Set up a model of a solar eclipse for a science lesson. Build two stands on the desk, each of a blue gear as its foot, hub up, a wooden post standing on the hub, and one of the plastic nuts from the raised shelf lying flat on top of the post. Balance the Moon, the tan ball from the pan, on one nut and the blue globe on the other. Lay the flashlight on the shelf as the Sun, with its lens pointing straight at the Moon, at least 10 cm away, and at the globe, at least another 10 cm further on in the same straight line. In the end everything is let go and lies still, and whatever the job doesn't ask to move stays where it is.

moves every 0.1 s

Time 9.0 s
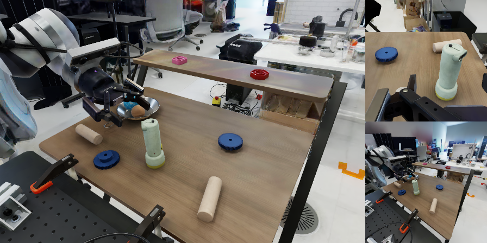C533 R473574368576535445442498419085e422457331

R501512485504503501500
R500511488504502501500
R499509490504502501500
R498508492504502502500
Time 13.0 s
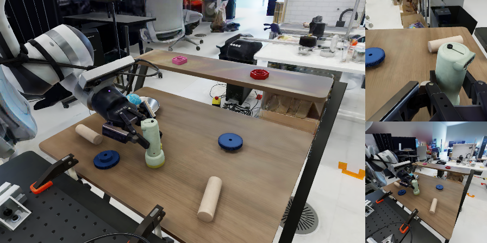C533 R482582357575537445440501420036e427456329

R503458505500495505490
R506452508499492508490
R511456515498488511490
R515463521498485514490
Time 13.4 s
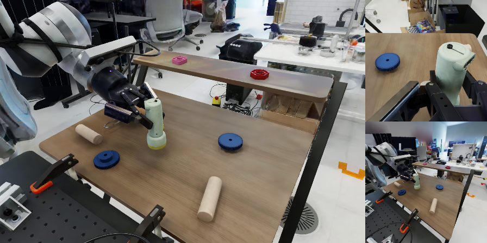C533 R484572364576542451446498416036e426449325

R515472518498485513490
R517477521497485514490
R517479523497484514490
R514482521497485513490
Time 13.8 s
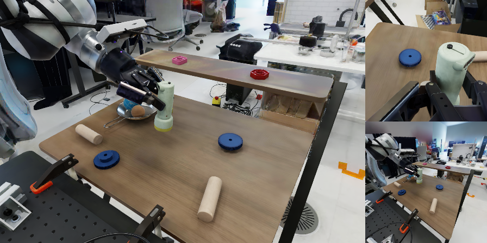C533 R490567373577551461459492409036e428443319

R516480525497484513490
R517479529497484514490
R515481526497485513490
R517479529498484513490
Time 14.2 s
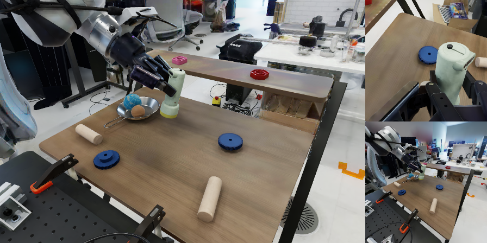C533 R495563382575559472474487404036e430440316

R518479533498483514490
R515482527498485512490
R517481529498484513490
R517482531497483514490
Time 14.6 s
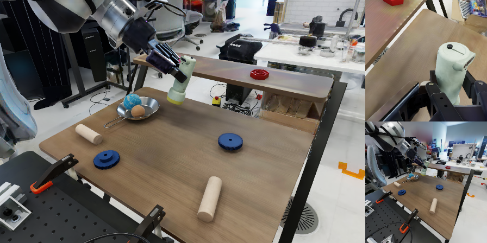C533 R501558392572568483491484402036e433439313

R512485525497486512490
R513484527498486514490
R512484530498484516490
R514484534498481518490
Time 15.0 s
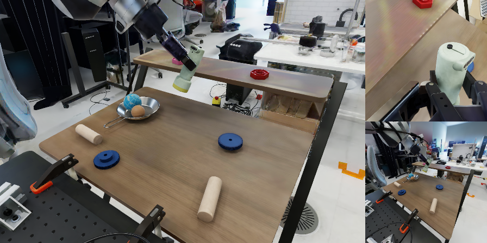C533 R506554400565576492508483402036e437439310

R517483536498480519490
R518485536498479519490
R517488537498478520490
R515491537498478520490
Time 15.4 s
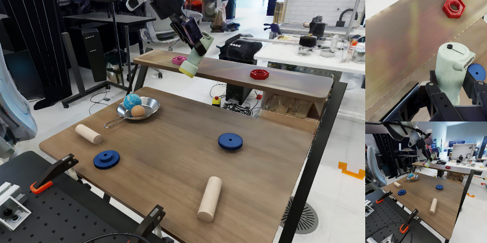C533 R511549409552586502530484406036e443440308

R514492537499478520490
R514494536500478520490
R513496536500477520490
R513501534500478520490
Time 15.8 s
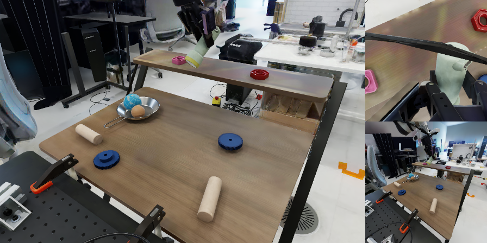C533 R516546418535593510551490415036e451446308

R512505533499478520490
R510517529499482517490
R507527525500486515490
R506532521500491511490
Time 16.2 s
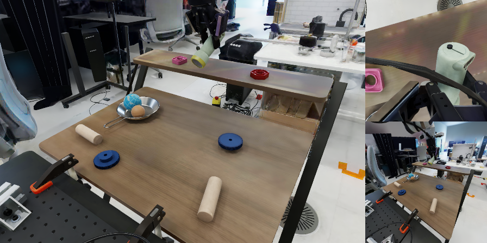C533 R520551425521597513565496424036e458456311

R505531519501494508490
R505524516501496506490
R505517515501497505490
R503514513500498504490e510528507
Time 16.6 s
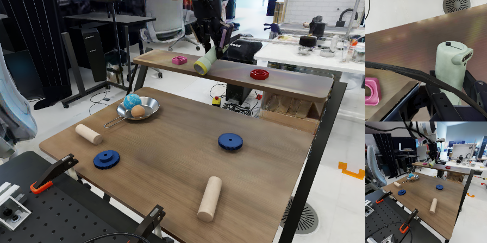C533 R522558428518597513567498426037e461464314

R501511511500498504490e509524505
R501511510501498503490
R502511508501499503490
R502512506501499503490
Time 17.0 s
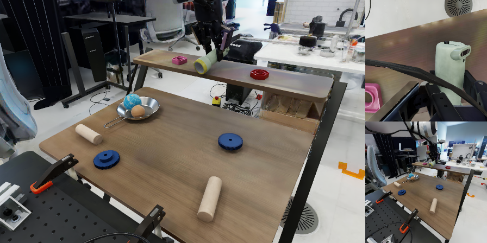C533 R523561430517598514567498426037e463468315

R502512506500499503490
R502513506500498503490
R501512506500498502490
R500510505
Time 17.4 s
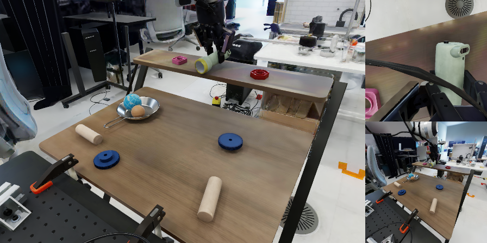C533 R524562430517598514567499426036e463471316

R499509504e505514501
R498508503e505512500
R498508503
R498508502500499503490
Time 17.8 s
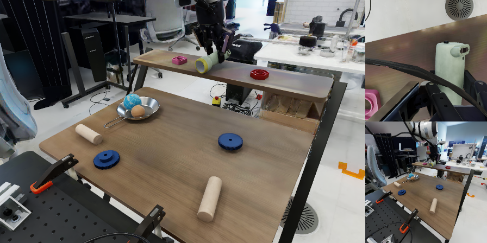C533 R524563431517598514568498427036e464472316

R498508501
R498508501
R498507501
R497505500
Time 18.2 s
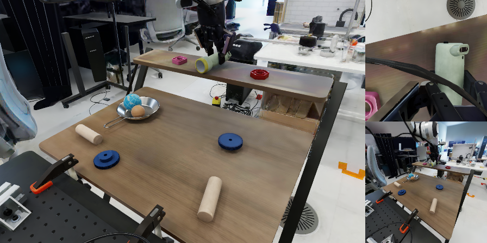C533 R525564432516598514568500426036e464474316

R497504500
R497503499
R497502499
R497501498
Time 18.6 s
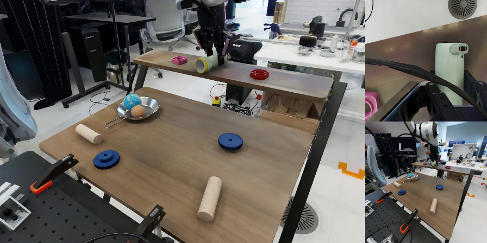C533 R524565432515598514568500427036e464475316

R498499498
R499498498
R500498498
R500498498
R501498498
R501498498
R501498498
R501498498
R501498498
R501498498
R501499498500499500490
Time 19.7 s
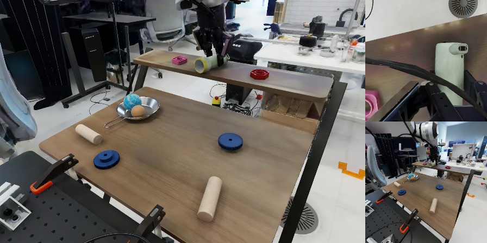C533 R524565432514598514569500427036e464475316

R500499499
R500500499
R499501500
R499501500500499500527
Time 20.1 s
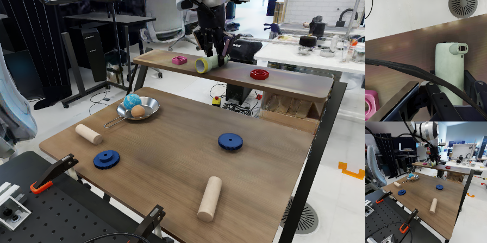C533 R524565431514598514569500428036e465475316

R499501500500499500527e505502496
R499501500500499500527e505502496
R499500502501500500520
R499482503502501499510
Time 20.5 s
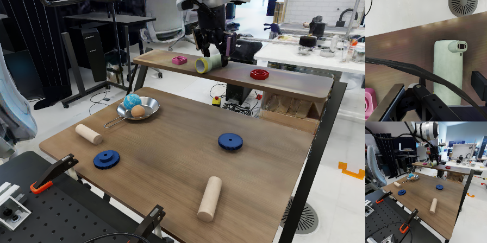C533 R524565430514598513570500429063e465475315

R498465502
R497443501502506494500
R498427496501511490500
R496429487501514488516
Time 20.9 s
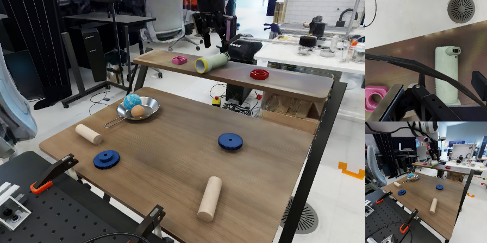C533 R524552433518597516567500426065e464469313

R494437478500514488517
R494458462500515488514
R496475449500515488500
R498488452500512490500
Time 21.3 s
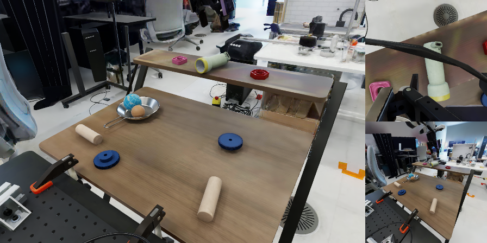C533 R522539426529595514557494418080e460455308

R497494448501512489500
R496495447502512489500
R495494444503513488500
R495492454503511490500
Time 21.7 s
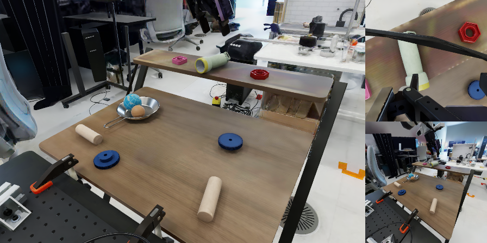C533 R522540413538592510548490413080e457444300

R495490453503511489500
R494489452504512488500
R494489449504513488500
R494489458504510490500
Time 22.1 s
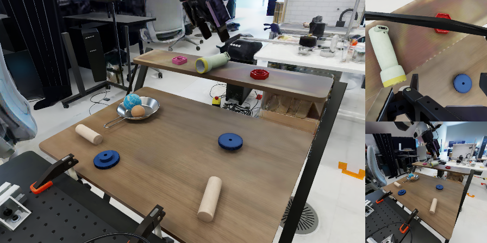C533 R521541400547588506537486408080e450436295

R495488457504510490500
R495488456505511489500
R495489454506512488500
R495499458506512488500
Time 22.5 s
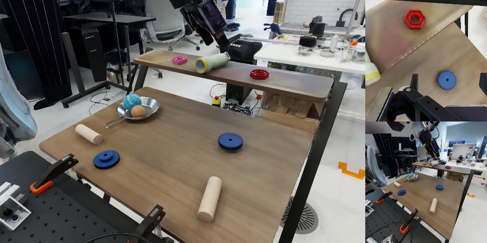C533 R520541387555583501526484405080e444431291

R496508464506512488500
R497521475506513488500
R499530485507513487500
R500535491506514487500
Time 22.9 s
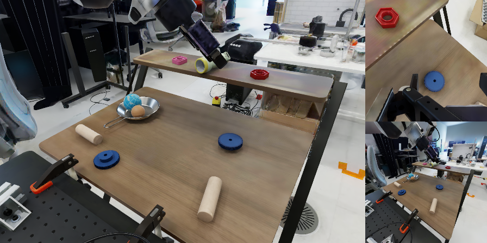C533 R520548377565576496513484402080e442430291

R502540497506515486500
R504543501506516486500
R506539505506515487500
R509540509507516485500
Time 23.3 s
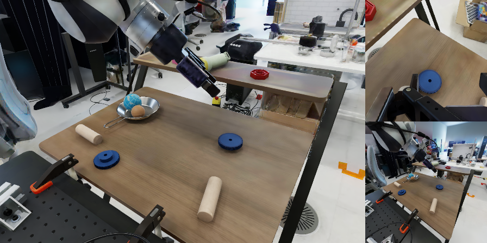C533 R519561372572568487496485401080e446435298

R512541512507517484500
R511533514506514486500e509536540
R511535515506515485500e507541543
R512532515506515484500
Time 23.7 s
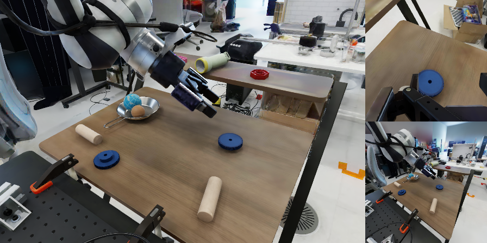C533 R519572371578559477480489403080e449444308

R511525515506513486500
R510525516506510488500
R510522515505507491500
R511519514505506492500
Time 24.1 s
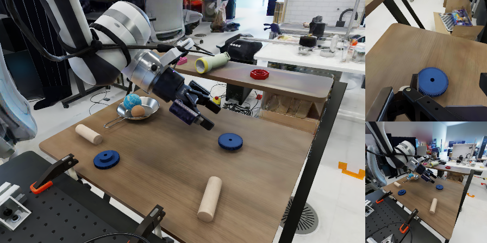C533 R520580371580552470469493405080e450453316

R511516513504505493500
R510512513504504493500
R508510514504503494500
R507509514504502494500
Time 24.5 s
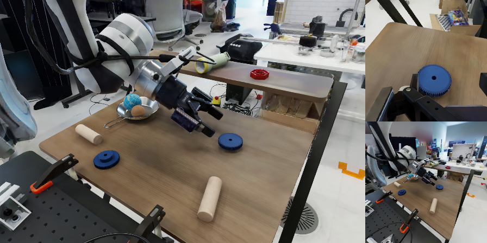C533 R521584371580550468465495406080e451458318

R507508513504502494500
R507508513503502494500
R506506512503502494500
R506504513503501495500
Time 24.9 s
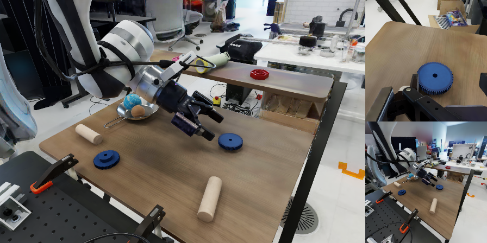C533 R521587371580549466463496407080e452461320

R506501513503501495500
R506499512503500496500
R506498512503500496500
R505498512503500496500
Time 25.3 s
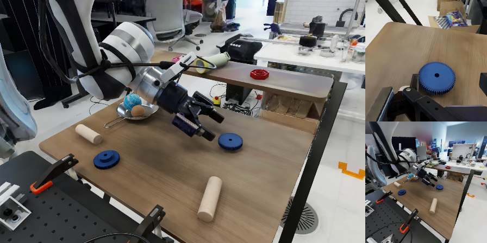C533 R522587372581548466463498407080e452462321

R504499510503500497500
R502500507
R501501503
hold
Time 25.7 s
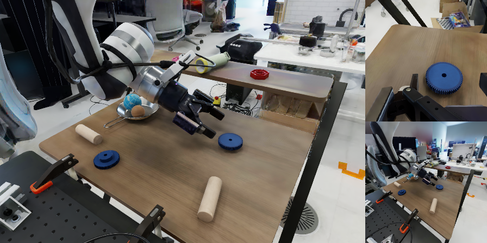C533 R522587374582547467463500407080e451463322

hold
hold
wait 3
R509511496
R517522492
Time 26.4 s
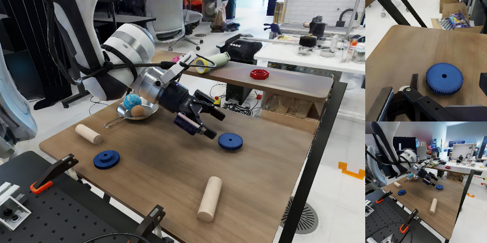C533 R524587374582546467463500407080e451464322

R518524492
R518528493
R516527496
R511520500
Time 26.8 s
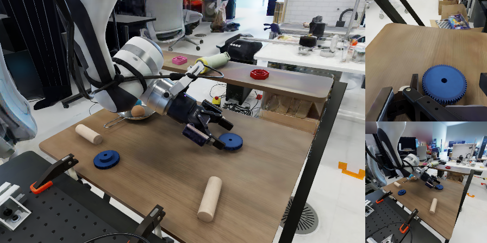C533 R529594370583545466462500407080e454468323

R507514502
R503509503
R502506504
R501505503
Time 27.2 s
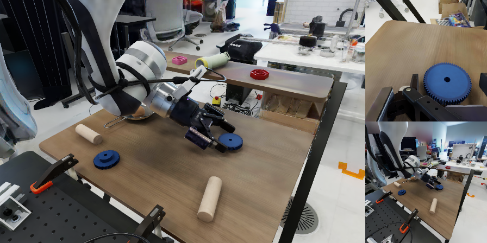C533 R530595371583546467463500407080e454470323

R501504502
R501504500500500501460
R501503500500500501460
R500502500500500500460
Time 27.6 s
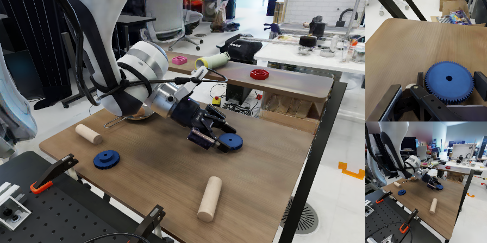C533 R530596371582547467463501407065e455470323

R500501500500500500460
R499500500499500500460
R499500500499500500460
R499484500502501500460
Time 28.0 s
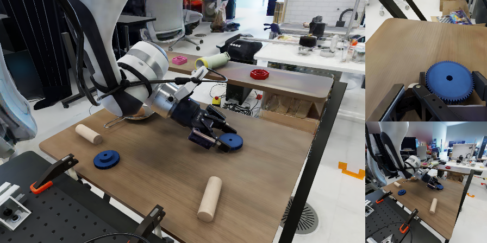C533 R530596371582547467463501407062e455470323

R499467500504502501490
R496460501510506502490
R491458501516509503490
R482466500521512504490
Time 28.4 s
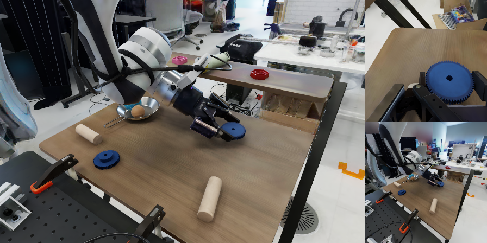C533 R531589375581550469459510409062e455466320

R474476499523514505490
R469484500524514505490
R467489501524515505490
R467491501524515505490
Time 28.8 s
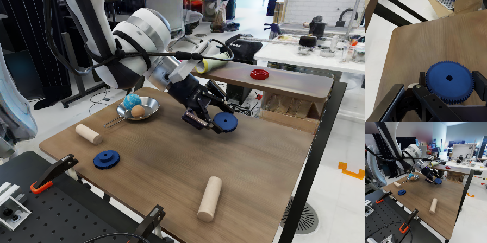C533 R526586378575561473447529420062e455460317

R468492501524515505490
R469492500524515505490
R470491500524516505490
R470491500524516505490
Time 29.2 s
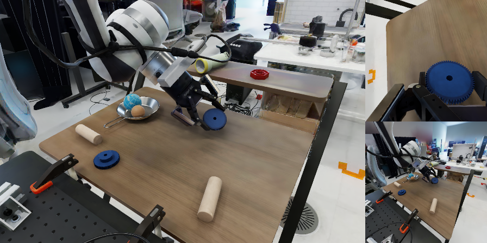C533 R520587382569570480436545437062e455456314

R470490500524516505490
R471490500524515505490
R471490499524515505490
R472490498524515505490e489475486
